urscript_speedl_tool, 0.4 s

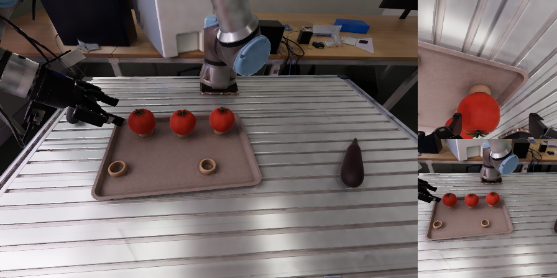R -236 311 391, 65 69 33, -45 0 89, 87. Camera 369, 2 72 69, 100 -3 0

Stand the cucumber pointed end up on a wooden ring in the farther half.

speedl(in_tool([0.065, 0.149, -0.061, -0.55, 0.99, -0.88]), a=5)
rq_move(52)
